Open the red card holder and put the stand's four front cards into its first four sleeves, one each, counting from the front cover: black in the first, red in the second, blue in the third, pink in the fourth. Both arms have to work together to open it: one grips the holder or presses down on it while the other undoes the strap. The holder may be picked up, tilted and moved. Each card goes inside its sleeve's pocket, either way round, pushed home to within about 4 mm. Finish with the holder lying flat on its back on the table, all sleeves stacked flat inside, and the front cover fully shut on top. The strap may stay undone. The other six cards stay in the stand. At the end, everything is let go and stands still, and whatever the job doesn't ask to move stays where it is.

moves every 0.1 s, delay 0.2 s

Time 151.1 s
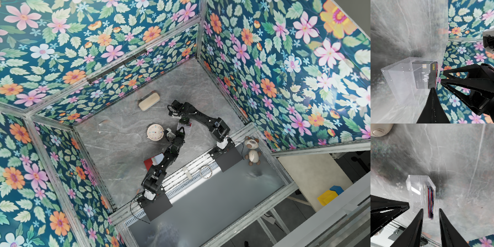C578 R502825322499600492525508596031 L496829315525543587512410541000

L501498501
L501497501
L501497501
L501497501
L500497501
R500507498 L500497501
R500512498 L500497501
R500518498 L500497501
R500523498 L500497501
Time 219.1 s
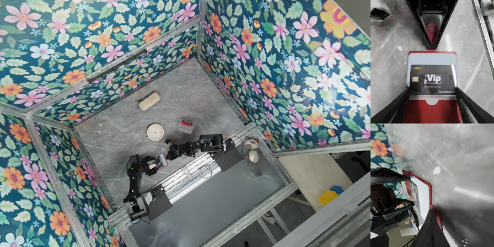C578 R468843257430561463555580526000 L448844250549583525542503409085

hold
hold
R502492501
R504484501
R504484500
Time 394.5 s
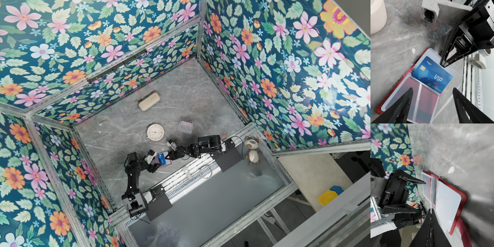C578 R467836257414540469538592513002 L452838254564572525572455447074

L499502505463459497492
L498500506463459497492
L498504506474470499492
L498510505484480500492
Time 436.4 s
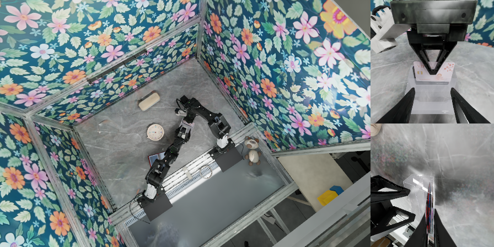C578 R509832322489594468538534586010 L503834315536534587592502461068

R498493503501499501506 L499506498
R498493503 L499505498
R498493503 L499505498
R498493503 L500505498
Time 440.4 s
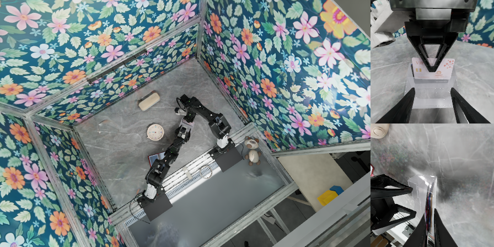C578 R509829323488594468536534587012 L503834315536533587592502461068

R502499502 L500506498
R502499502 L499506498
R502500502 L499506498
R502500502 L499506498
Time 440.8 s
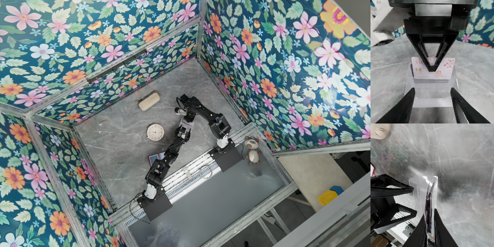C578 R508829323488594468536534587012 L503834315536533587592502461068

R502501502 L499506498
R502501501 L499506498
R502501502 L499506498
R502501502 L500506498
R502501501 L500506498
R501501501 L499506498
R501501501 L499506498
R501501501 L499506498
R501502501 L500506498
R501503500 L499506498
R501504500 L499506498
R501505500 L499506498
R500506500 L500506498
R500506499 L500506498
R500507499 L499506498
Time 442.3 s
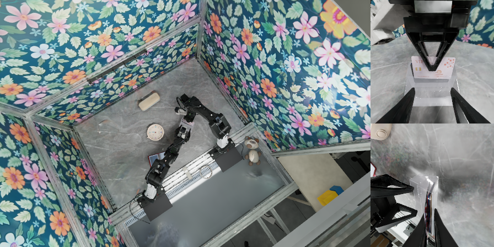C578 R508828323487594468537535586013 L503833315536533587592502461068

R500508499 L499506498
R500509498 L499506498
R500510498 L499506498
R500510498 L499506498
R500510498 L499506498
R500510498 L500506498
R500510498 L500506498
R500509498 L500506498
R500507497 L499505498
R500504497 L499504498
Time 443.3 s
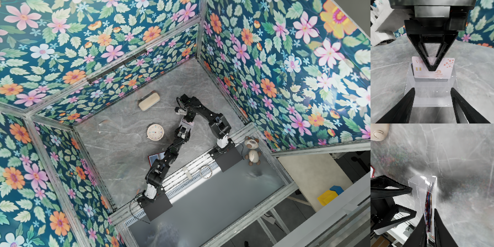C578 R508829323487594469538534586012 L503834315536533587592502461068

R501503497 L499504498
R502502496 L500504499
R502502496 L500504499
R502501496 L500504499
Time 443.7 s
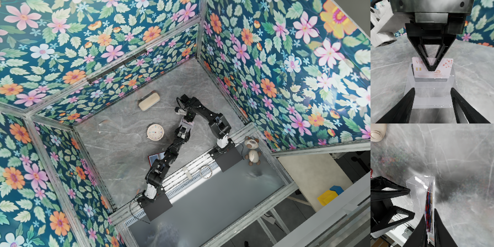C578 R508830324487594470538533586011 L503834315536533587592502461068

R501501497 L499504499
R501501497 L499504499
R502501497 L500503499
R501500497 L500504498
R501500497 L500503498
R501500497 L500504499
R501500497 L499504499
R501500497 L499503499
R501500497 L499504499
R501500497 L500503498
R501500497498499499507 L500501499
R501500497 L500498499
R501500498 L500496499
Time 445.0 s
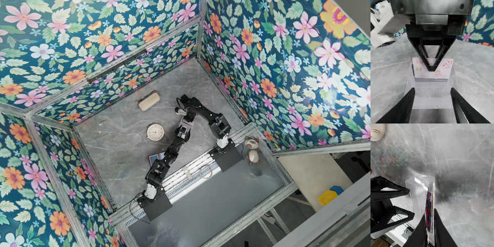C578 R508831323487595470538533587011 L503834315536533587592502461068

R500499498 L500493500
R500498499 L500490500
L499486500
L499483501
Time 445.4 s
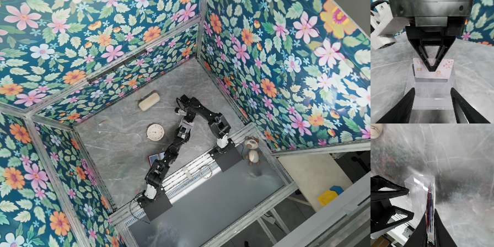C578 R509831323489594469538533586011 L503834315537535586592502460068

R500498501 L499480502
R498498501501499501500 L500477505507495496515
R497499502501497501500 L502475509512491494515
R496499501502496501500 L500472513517487492521
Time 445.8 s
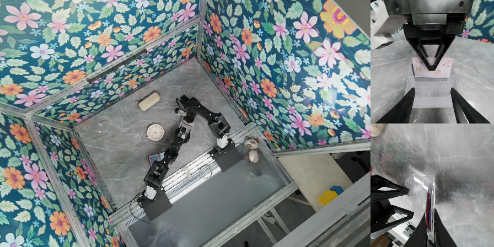C578 R509831322489594467537534586011 L503834313537539584591502459071

R494499501502495501500 L499470516520484491513
R493498500502494501500 L501469517519488492508
R492498498501494501500 L500470518517491493500
R491498496500494502500 L500470520515494494500
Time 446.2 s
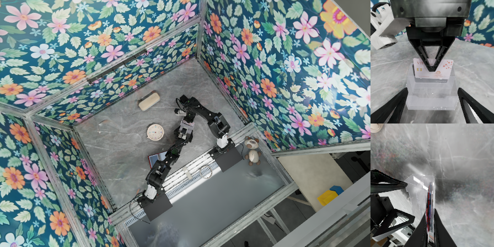C578 R509831322491594468534534588010 L504834314531533589594502466094

R491499494499494502500 L501469521515495495500
R492499493499496502500 L504469521514496495500
R493499493498497502500 L505469521514497494500
R494500493498498502500 L504469518513498493500
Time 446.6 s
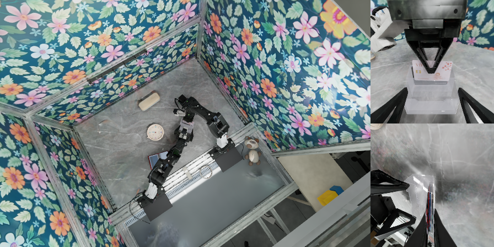C578 R508831323493595469529532590010 L504834315528528592595503470095

R494500493498498502500 L503469516512498493500
R494500493498498502500 L501469514511498493500
R495500493498498502500 L501469513511498493500
R495500494498499502500 L501470513511498493500
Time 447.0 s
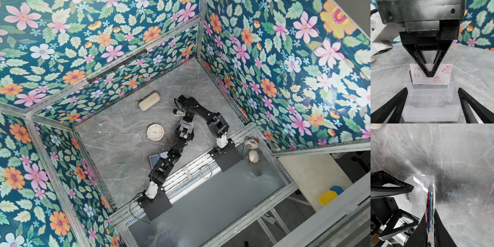C578 R508831323493595469528532591010 L505834317528526592595505470095

R497500495 L501469513511498493500
R498500496 L502470513511498492500
R498500497 L501470512510498493500
L501471510509498493500
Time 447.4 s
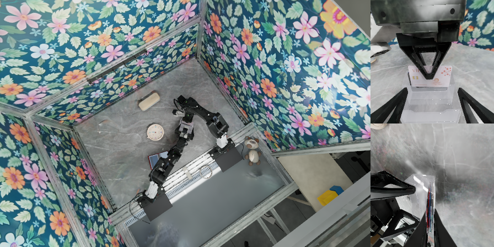C578 R507831322493595469527532591010 L505834317527525593595505471095

R500500498 L501471509509499493500
R500500498 L501471509509499493500
R500500498 L501472509509499493500
R501500498 L501472509509499494500
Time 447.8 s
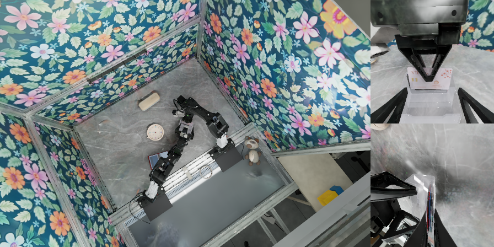C578 R506831322493595469526532591011 L505834318527525593596505471095

R501500497 L502473508509499495500
R501500497 L502473507509499495500
R501500496 L502474506509500495500
R501500496 L503474506509500496500
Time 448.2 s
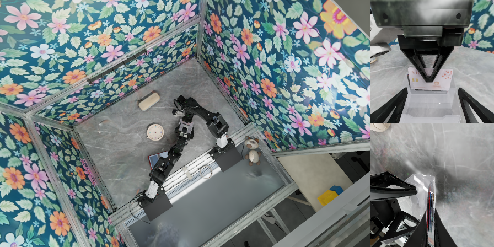C578 R506831322492595469527532591011 L505833319526524593596503472095

R502500496 L503475505509500496500
R502500496 L504476505508500496500
R503500496 L504479504507501497500
R503500496 L504483502505501498500
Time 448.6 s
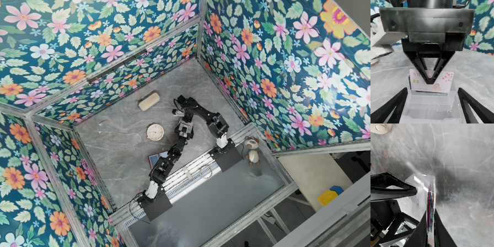C578 R506831322491595469527533591011 L504832320525522594596502474095

R503501506504499498500 L502497497
R502503520509501498500 L500511492497501503500
R502503522510501499500 L500514492496501504500
R502503521510501499500 L499513493496501503500
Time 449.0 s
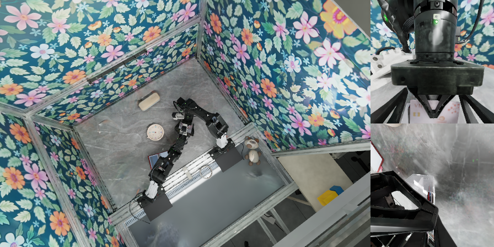C578 R506830316491591459525542587010 L505824322526512596597499474095

R502503520509500498500 L499509495497500503500
R501502515508500498500 L499506497497500502500
R500500510506500499500 L500504498
R500500506504500499500 L500502499
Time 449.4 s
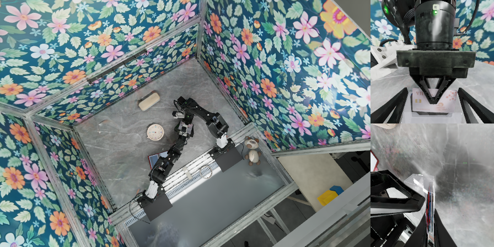C578 R506830319491593463526538589010 L504826321526514595596501473095

R500499503
L500498500
R499498500 L501496500
R499499499 L501495500
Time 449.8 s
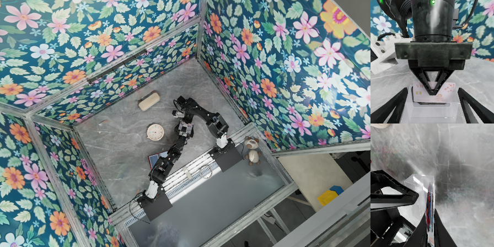C578 R506831321493594467526533591010 L504828321526517595596502473095

R499499498 L501496500
L501497500
hold
hold
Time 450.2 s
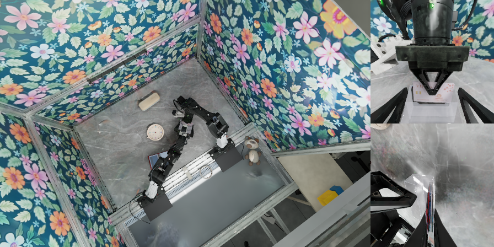C578 R506831321493594468526533591010 L504827321526517595596502473095

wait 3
L501500504
L503500507
L503500508
L504501511
L504504511
L504508512
L503512512
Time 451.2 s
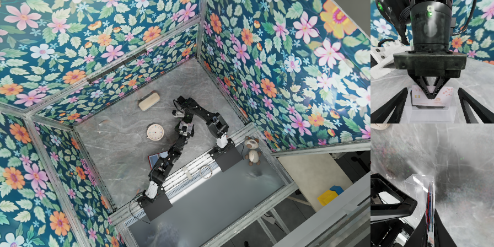C578 R506831321493594468526533591010 L505825322526515595596501473095

L502517509
L500520506497500502500
L500520504497500502500
L499518504497500502500
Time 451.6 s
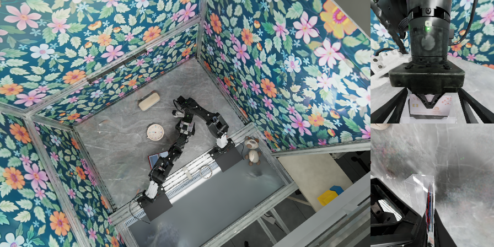C578 R506831321493594468526533591010 L506823324527513596596501473095

L500518504497500501500
L500518504497500501500
L500515503
L500508502
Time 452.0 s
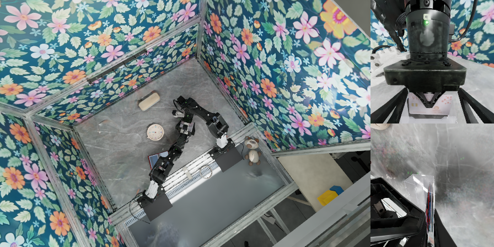C578 R506831321493594468526533591010 L507825324527514595596501473095

L500502502
hold
hold
hold
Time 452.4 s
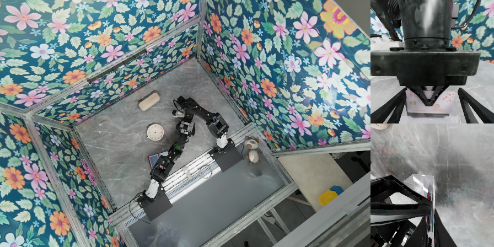C578 R506831321493594467527533590010 L507828325527516595596502473095

hold
L499500500
L498501500
L497502500
L497502500
L497502500
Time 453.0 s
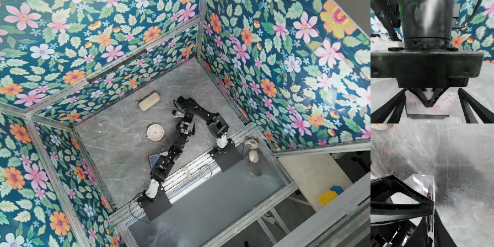C578 R506831321492594467526533590010 L507828325527516595596501472095

L497502500
L497501500
L497501500
L497502500
L497502500
L497502499
L498502499
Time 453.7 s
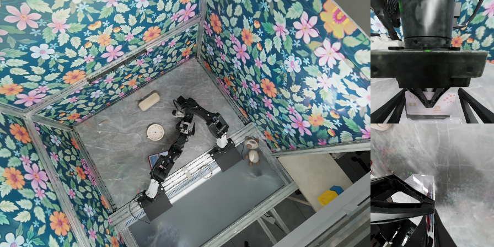C578 R506831321492594467526534590010 L507828325528516595596501472095

L499502499
L499502499
L499502498
L500502498
L499502499
L500502499
L500502499
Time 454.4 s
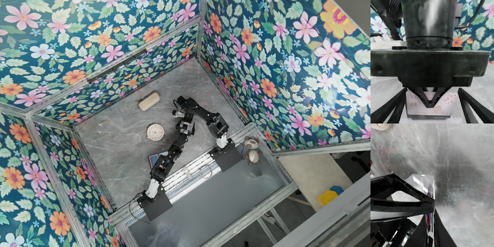C578 R506831321492594467526534590010 L506828325527515595596501472095

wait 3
L500501499500500501495
L500501500500500501495
L501501500500500501492
L501500499500500501492
L502500499500500501492
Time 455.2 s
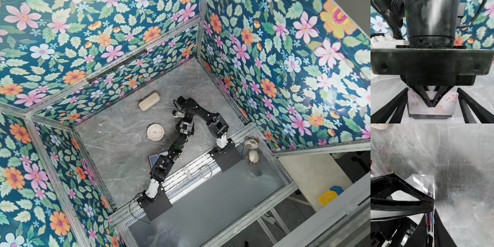C578 R506831321492594467527534590010 L506828325527516595596501473090

L501500500500500501492
L500500500500500501495
L499500501500500500495
L500500500500500500506
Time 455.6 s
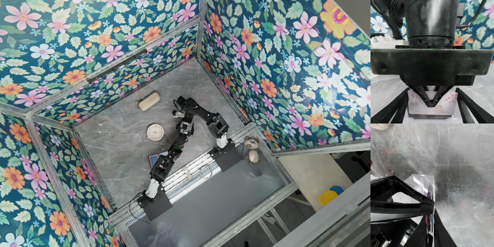C578 R506831321492594467527534590010 L506828325527516595596501473085

hold
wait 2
R500500501500500500514
R500500501500500500513
R500500501500500500508
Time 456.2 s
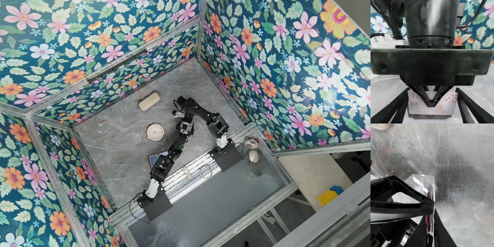C578 R506831321492594467527534590013 L506828325527516595596501473085

hold
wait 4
R500493502 L500498501
R501488504 L500496501
R501485504 L500496501
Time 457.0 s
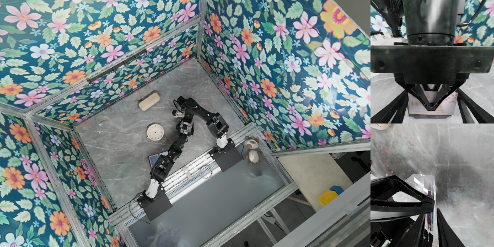C578 R506831321492594467526534590023 L506829325527516595596501473085

R503487503 L501495502
R505489501 L501494502
R505493500 L501494502
R505494499 L501492502
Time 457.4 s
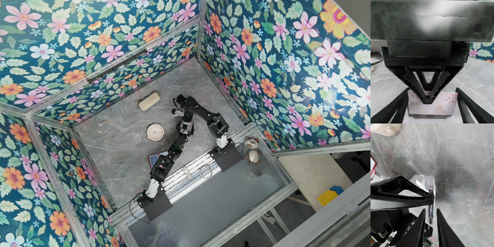C578 R505827322491594468526533591023 L506829325527516595596501472085

R504495498 L502490503
R503494498 L502487504
R502493499 L502485504
R501494499 L502485504
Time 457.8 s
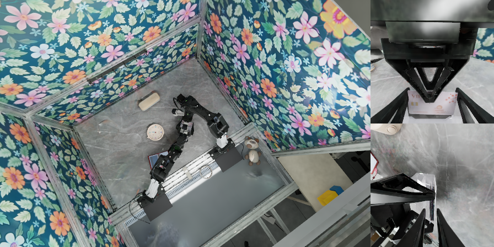C578 R506826322492594467526534590023 L506829325527516595596501472085

R501496499 L503484504
R501497499 L503483504
R501498499 L503480505
R501498499 L503480505
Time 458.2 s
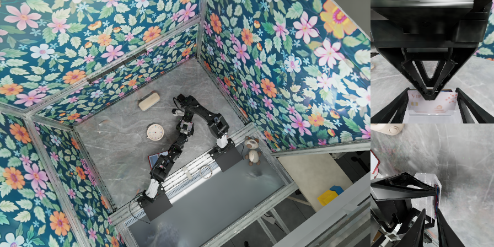C578 R506825322492594467526534591023 L506830325527518595596502472085

R501498500 L503480504
L502481504503500498500
L502482503503500498500
L501484502503500498500
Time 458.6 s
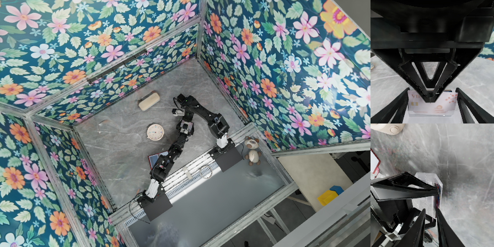C578 R506824322492594467526534590023 L506829326527519594596502472085

L501491501
L500497500
hold
hold
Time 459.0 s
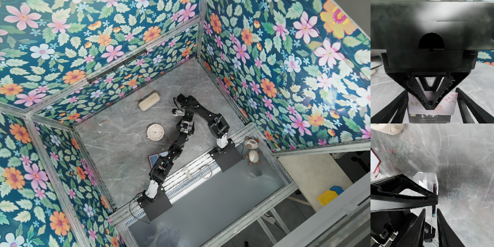C578 R506824322492594467526534590023 L507825326527516595596501472085

hold
hold
R500501501
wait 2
R500501501500500500495
R500501501500500500495
R500501501500500500492
R501501501500500500492
R500501501500500500493
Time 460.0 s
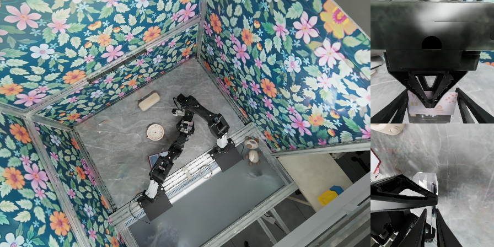C578 R506824322492594467526534590018 L507825326527516595596501472085

R500501501500499500495
R500501500500499500495
R500501500500499500495
hold
